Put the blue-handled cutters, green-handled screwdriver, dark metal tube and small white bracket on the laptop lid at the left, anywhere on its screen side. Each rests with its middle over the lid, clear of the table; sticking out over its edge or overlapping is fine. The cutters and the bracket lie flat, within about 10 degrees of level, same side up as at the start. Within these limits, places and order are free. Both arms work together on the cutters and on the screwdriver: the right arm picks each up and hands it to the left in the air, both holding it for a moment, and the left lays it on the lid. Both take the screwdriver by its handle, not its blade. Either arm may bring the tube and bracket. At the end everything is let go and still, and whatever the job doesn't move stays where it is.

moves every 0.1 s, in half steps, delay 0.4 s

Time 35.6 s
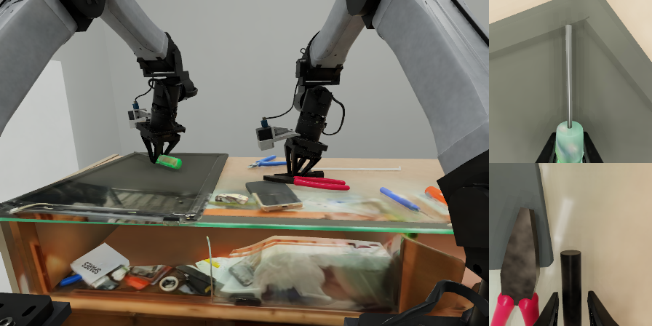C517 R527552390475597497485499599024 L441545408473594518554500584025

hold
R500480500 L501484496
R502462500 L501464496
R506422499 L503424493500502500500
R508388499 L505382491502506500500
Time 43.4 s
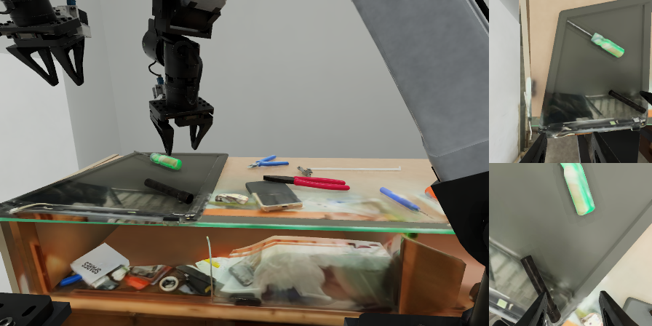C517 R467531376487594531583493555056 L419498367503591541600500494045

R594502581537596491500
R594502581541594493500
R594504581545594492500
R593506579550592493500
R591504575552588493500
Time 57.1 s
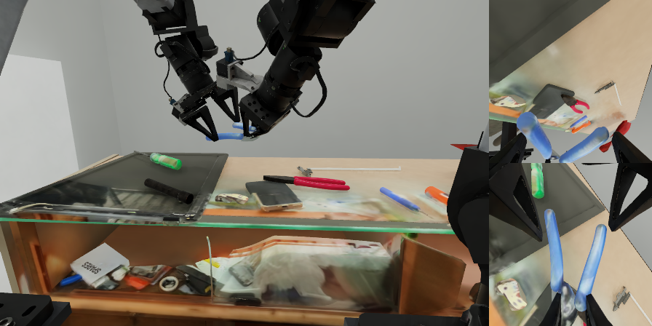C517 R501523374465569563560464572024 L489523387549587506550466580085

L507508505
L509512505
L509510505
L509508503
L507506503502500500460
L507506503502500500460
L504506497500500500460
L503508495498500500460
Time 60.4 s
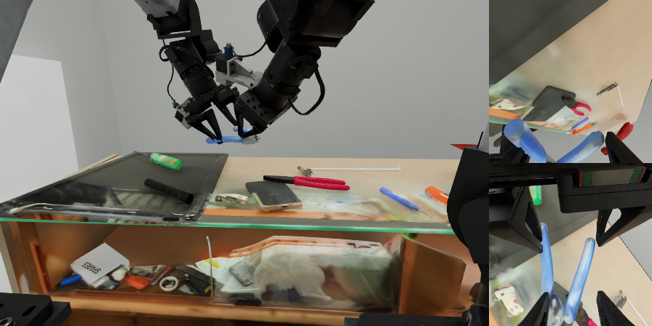C517 R500521376464566565560463571049 L491525387549587505550467580073

R542452417491498495500 L468494504501504504490
R525502414471482483500 L427494503498510511490
R503562422448468469500 L394494500497514517490
R473624442428454458507 L362498500494520523490
R462650448421448453507 L342512491491524530490
R460646446423446455507 L336522482487530533490
R459630442428444458500 L335526474484532535490
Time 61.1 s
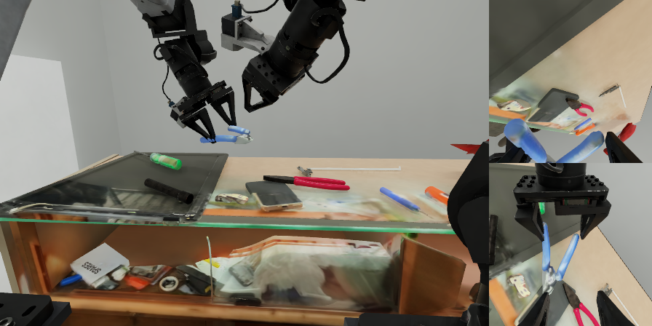C517 R503508368461564566557461572049 L486524387547588505553468579073

R474600444441454466500 L337528474484534535490
R486578446450464472500 L337530476484534535490
R502550445464478480500 L345532475484532533490
R510532452473486486500 L353532475485532531490
R512526455478492490500 L386526477486526525490
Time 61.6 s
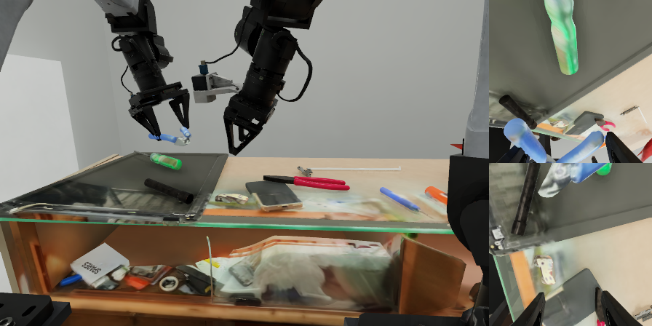C517 R493531367468592521522485596057 L453526390531595498566480572073

R511522461481496493500 L415518478489522520490
R510522466483496493500 L452510484490516514490
R509522468483498493500 L473504484492512510490
R509520470485498495500 L485504486493508505490
R506516477487498496500 L487502486492504503490
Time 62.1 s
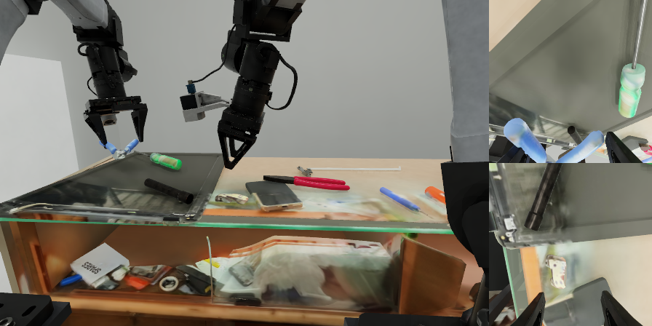C517 R492534365472595512514492599057 L429531389516598490576494564073

R503510485491500497500 L489502486492502503490
R503508491 L490502488492502503490
R502504498 L490502490494500503490
L493502493
L495500495
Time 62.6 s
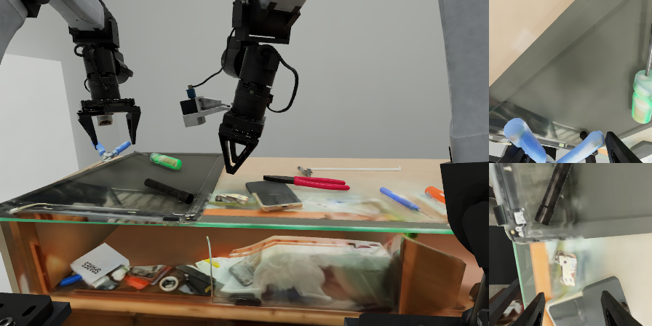C517 R493536361474597505512498599057 L426532388511599488580498559073

hold
hold
hold
hold
R496514501 L502520500498500498490
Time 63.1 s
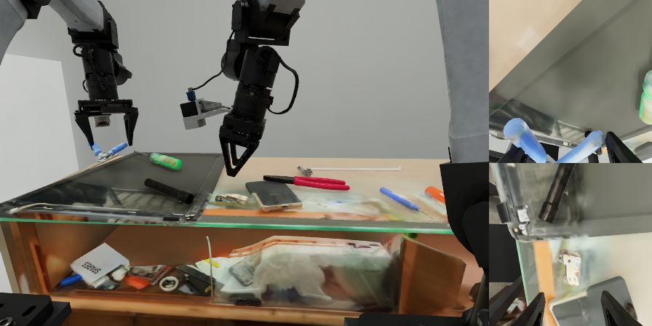C517 R493537360475597504512499599057 L424532387510599486581500559073

R494528501 L502536498
R492550499 L504558497494500499490
R491566495500498500500 L504570499
R491566497 L503566506
R492558503 L503554508
R491542508 L502536514
R493534507 L502526514
R495522505 L502518512
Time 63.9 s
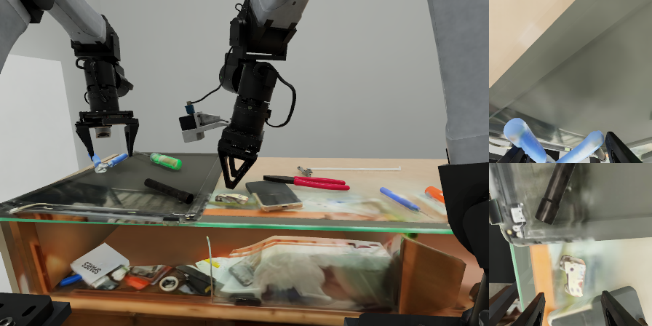C517 R493544359475597502511501599057 L425539385510598481581503559073

R496518503 L503514506
R498512500 L503512504
R500510498 L504510501
R499510496 L504510501
R501510496 L504508501
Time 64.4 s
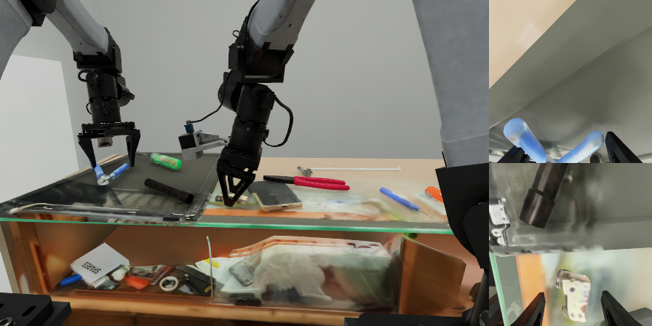C517 R492551360475597503511499599057 L425544386510598483581502559072

R501508496498502498480 L503506504
R502504498498502498480 L504504501
R502502500500502498488
hold
hold
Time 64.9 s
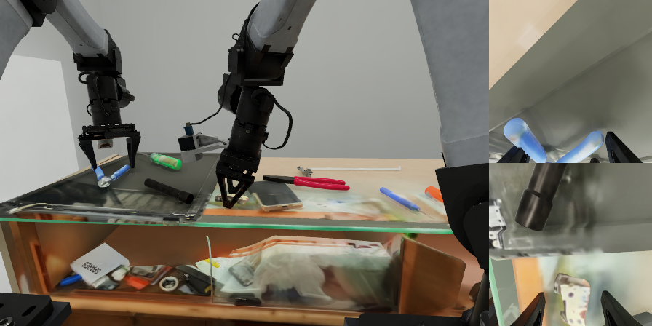C517 R491552360474597504511499599054 L424545386510598483581502559072

hold
R502502502500500498461 L500498500498500498519
R502502502500500498461 L500498500498500498519
R503502504502500498474 L500498500498500498518
R503502504502500498474 L500496502
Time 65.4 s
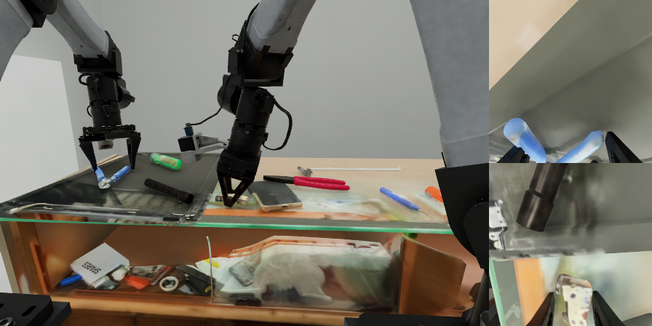C517 R491552360474597503512500599039 L424546386510598483581502559072

R503502504502500500474 L500496502
L500496502
hold
R504484501 L500482500502500500500
R504466501 L500468500
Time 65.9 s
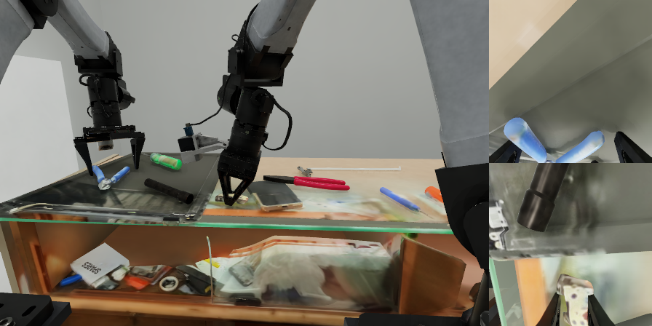C517 R491552359474597503512500599027 L424546386510598482581502559090

R506428501 L498432502506500501500
R508388501 L499400504508502501500
R489360516503514504490 L494378487523516504492
R470346528503530508490 L490362467534532508492
R447378544502556510490 L486362444547548512484
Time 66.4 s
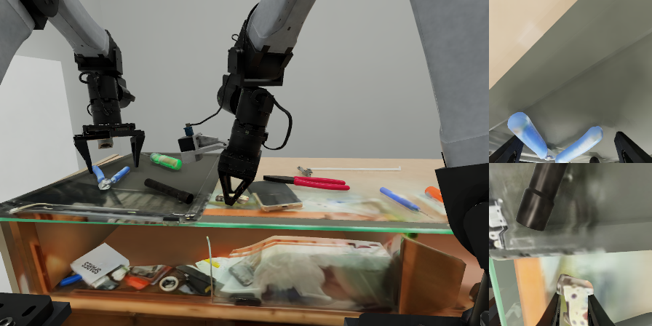C517 R492552359475597503512500599027 L424544386510598482581502559090

R433414546498574511490 L480370445558558516488
R422462554494588511490 L477388449562564519482
R422498563490596512490 L471396462565568521488
R424518566492598512490 L469404473565566521484
R427518572496596513490 L471406477563564521490
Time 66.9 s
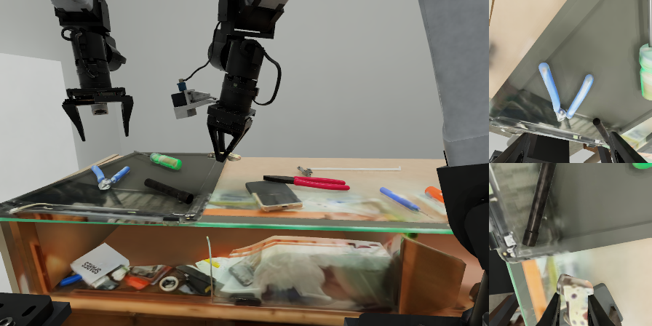C517 R486531368474596511527496596027 L424523380507600495588496547076

R440506561500580512490 L479424487552552517491
R454496551504564513490 L487440496543544513500
R477484530504542509490 L494466509530530509500
R489476520504526509490 L497482515521518504500
R493472516505514507490 L499486516517510503500
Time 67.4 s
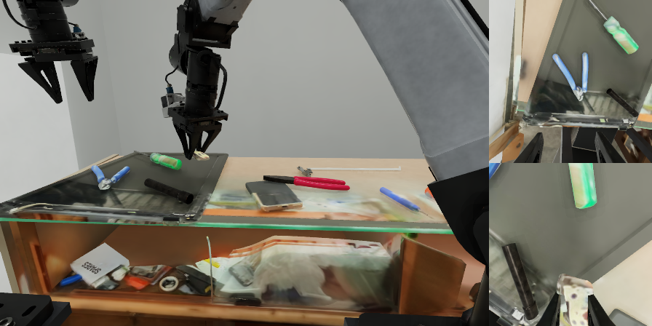C517 R470536379481596520571500570027 L421504367502596527599495510051

R494474509505508507490 L497486517516506501500
R494474509505504505490 L497486515514504502500
R491474508505502505490 L497486515514502502500
R491474508505502505490 L496486513514502502500
R493480505 L498486511511500502500
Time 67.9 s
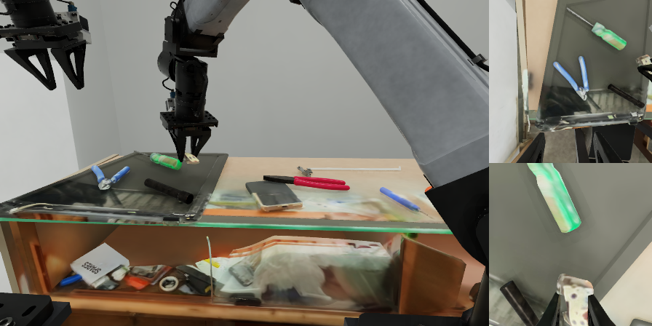C517 R467538383483596524585502553027 L420500366504594535600498495049

R496486501 L499492506506500501500
R498488500 L499496504
R498488500
R498490500
R498490500
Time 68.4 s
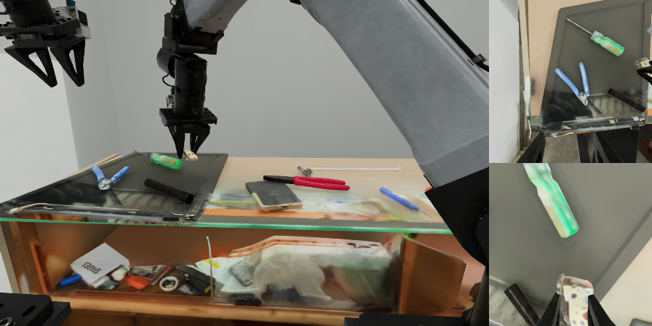C517 R466536384482595525586502551027 L419499367503591540600499494049

R500490500
R500490500
R500492500
R500492500
R500492500
R500494500
R500494500
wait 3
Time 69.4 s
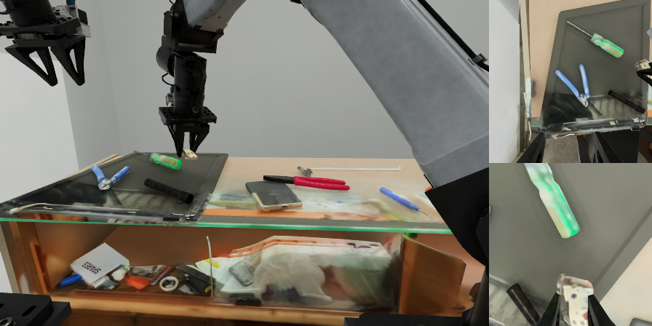C517 R466535384482595526586502552027 L419498367503591541600499494049

hold
hold
hold
R500520498
R498540498
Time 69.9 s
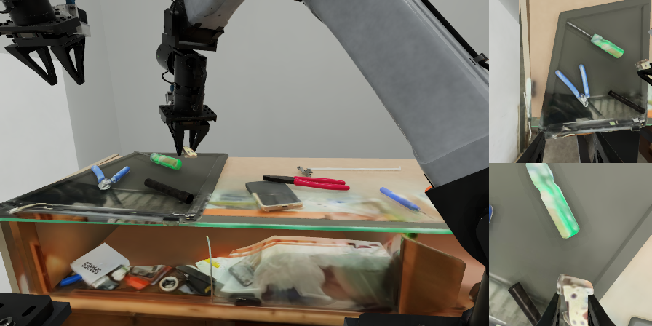C517 R466535384482595526586502552027 L419498367503591541600499494049

R498560498
R497576496
R496574499
R496570501
R496560503
R498556500
R500550498
R503552493493500497490
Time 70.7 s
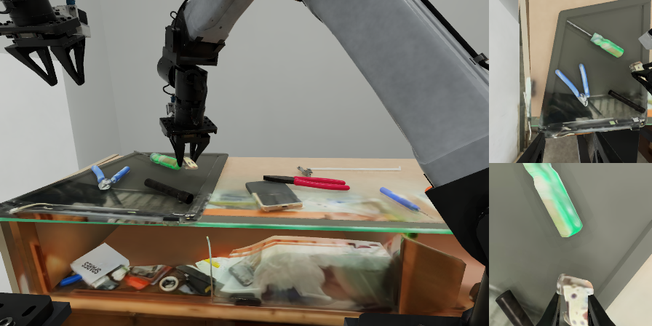C517 R465541384481595527585502552027 L419498367503591541600499494049

R506554491491500495490
R506554491491500495490
R508552490491500495490
R508548490493500495490
R507536493493500495517
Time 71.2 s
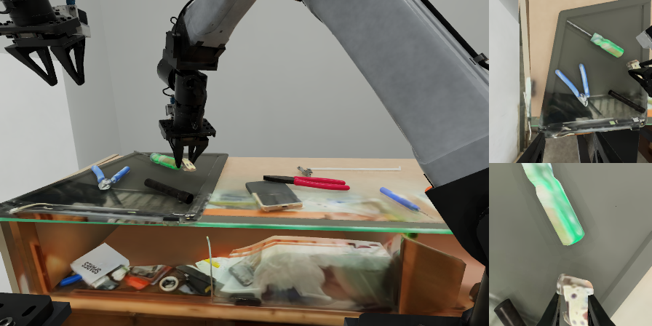C517 R464542385479593529585503552027 L419498367503591541600499494049

R502516500498500498517
R498500502500500500515
hold
hold
hold
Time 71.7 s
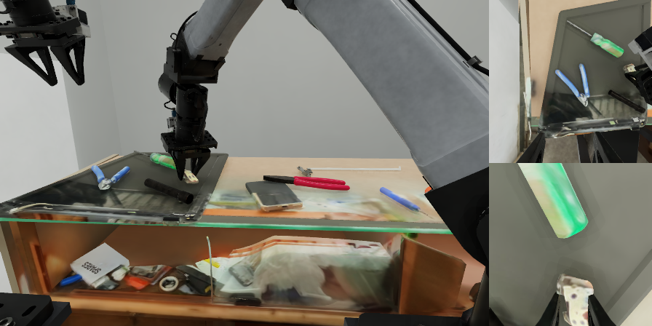C517 R466549383482595526586502552035 L419498367503591541600499494049

R500482500
R500464498
R505426493
R508392490
R543376468504506501500
R576364446509512503500
R609362426511520504500
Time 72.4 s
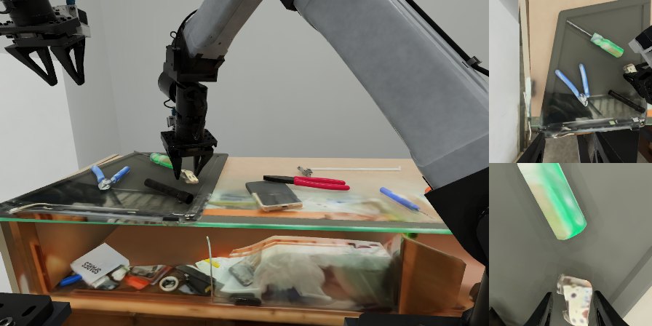C517 R465547384482595526586502552042 L419498367503591541600499494049

R621368424515524503500
R630386430516528501500
R633402428514530500500
R626414429512528500500
R622418432512528498500
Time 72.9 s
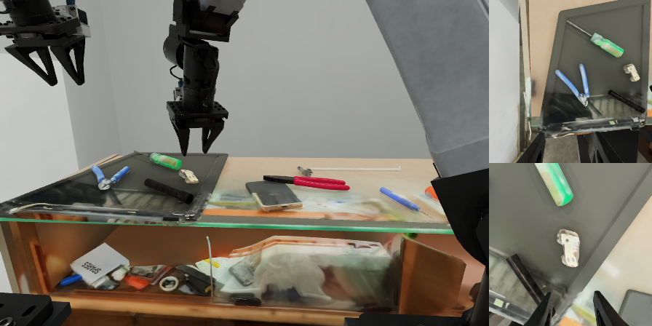C517 R475530374483595526587503549042 L419498367503591541600499494049

R598434446510522498500
R577452456508518497500
R550474471505512495500
R533488482503508495500
R522492488504506497500
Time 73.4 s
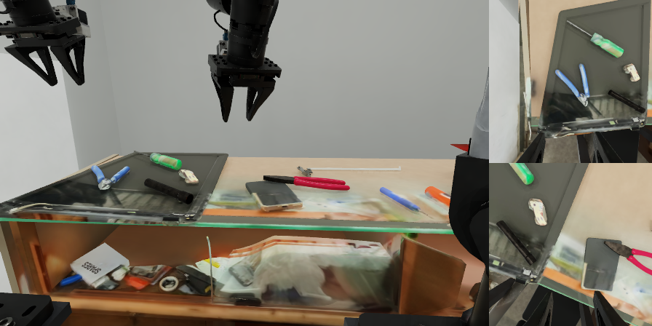C517 R497513361485592536594501535042 L419498367503591541600499494049

R521490490504506497500
R519488493504506497500
R519484495506504499500
R515486495
R511490496
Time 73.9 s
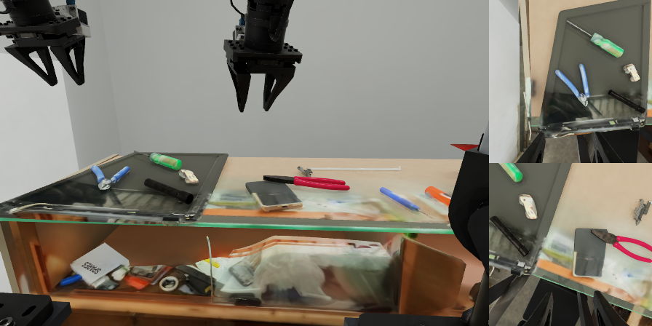C517 R502510357488592537595500531042 L419498367503591541600499494049

R504496499
hold
hold
hold
hold
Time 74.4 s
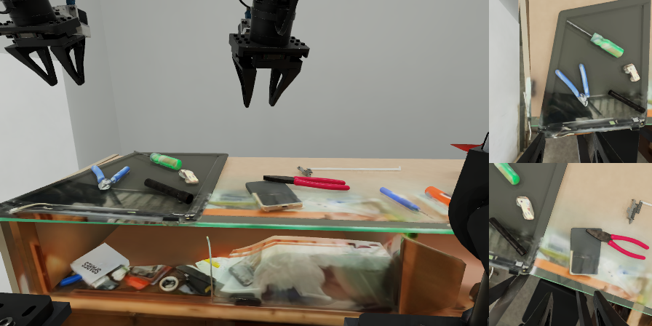C517 R505507356489591540596499529042 L419498367503591541600499494049

hold
hold
hold
hold
hold
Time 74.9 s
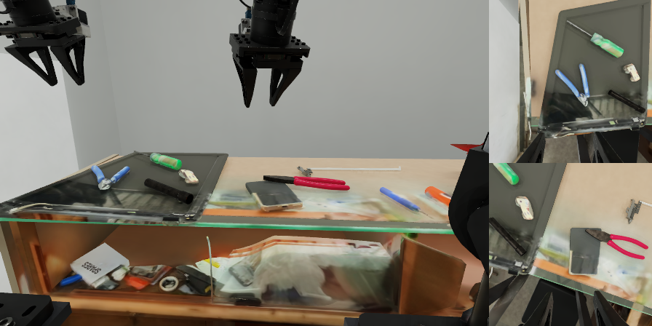C517 R505507356489591540596499529042 L419498367503591541600499494049

hold
hold
hold
hold
hold
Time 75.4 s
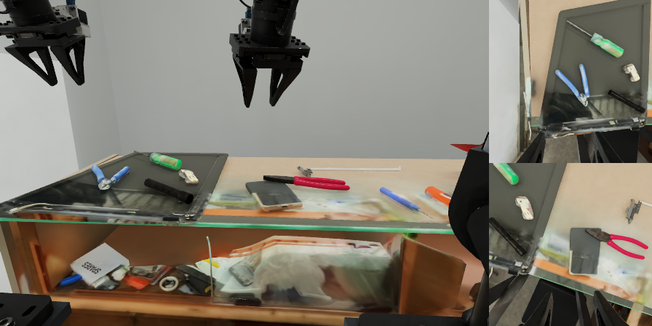C517 R505507356489591540596499529042 L419498367503591541600499494049

hold
hold
hold
hold
hold
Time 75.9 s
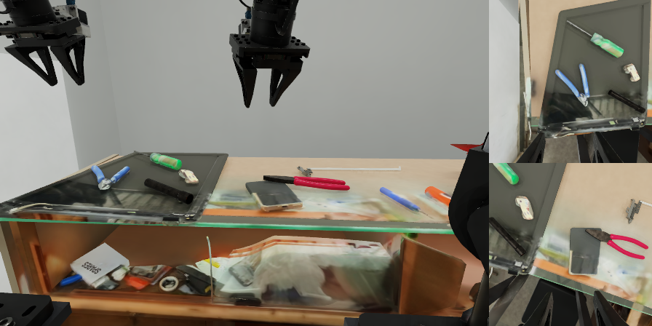C517 R505508356489591540596499529042 L419498367503591541600499494049

done
